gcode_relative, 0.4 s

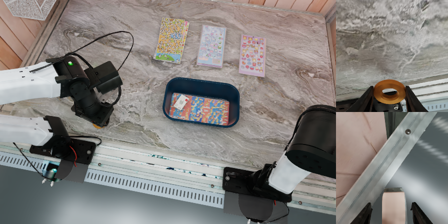R -154 -543 18, -45 -30 -84, -57 82 1, 57. L 98 201 54, 0 0 -100, -27 -96 0, 45. Camera -145 -60 725, 42 8 -91, 18 -98 0

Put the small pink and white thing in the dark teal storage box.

T1 G91 G1 X0.6 Y-0.7 Z0.0 A-0.2 B-0.2 C0.1 S57.3
T2 G91 G1 X-0.4 Y0.3 Z0.0 A0.0 B0.0 C0.0 S40.0
